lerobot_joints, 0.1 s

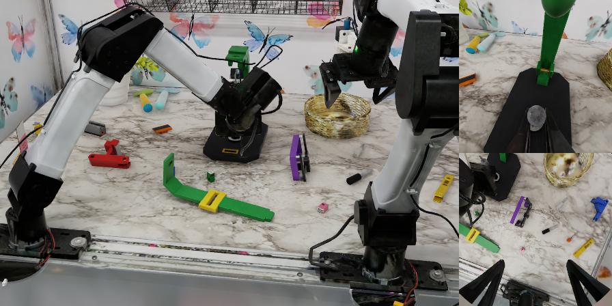R joints 8 68 70 -70 -3 -10, 247 -252 214, 37 14 -92, 35 -94 -1, 93. L joints -51 127 83 -5 -49 -43, 428 -10 63, 85 16 -49, 18 -98 1, 18. Camera -722 -154 617, 87 12 -48, 14 -99 0
{"right_j1.pos": 8.2, "right_j2.pos": 68.0, "right_j3.pos": 70.1, "right_j4.pos": -69.6, "right_j5.pos": -3.4, "right_j6.pos": -9.7, "right_grip.pos": 100, "left_j1.pos": -50.7, "left_j2.pos": 127.4, "left_j3.pos": 82.9, "left_j4.pos": -5.3, "left_j5.pos": -49.3, "left_j6.pos": -42.9, "left_grip.pos": 20}

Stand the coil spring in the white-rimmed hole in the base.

{"right_j1.pos": 8.2, "right_j2.pos": 68.0, "right_j3.pos": 70.1, "right_j4.pos": -69.6, "right_j5.pos": -3.4, "right_j6.pos": -9.7, "right_grip.pos": 100, "left_j1.pos": -50.9, "left_j2.pos": 128.3, "left_j3.pos": 81.6, "left_j4.pos": -4.0, "left_j5.pos": -49.7, "left_j6.pos": -43.0, "left_grip.pos": 6}
